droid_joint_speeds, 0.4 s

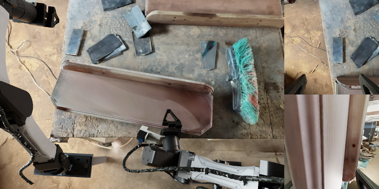R joints 79 76 19 -6 59 -26, 181 -100 53, 88 7 -46, 47 -3 88, 80. L joints 11 118 123 -70 8 15, 481 346 210, 44 -6 -90, -11 -99 1, 89. Camera 52 -12 808, 28 1 -96, 5 -100 0

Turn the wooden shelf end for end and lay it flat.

[-0.10, -0.12, 0.17, -0.48, -0.41, 0.19, 0.00, 0.00, 0.00, 0.00, 0.00, 0.00, 0.00, 0.05]
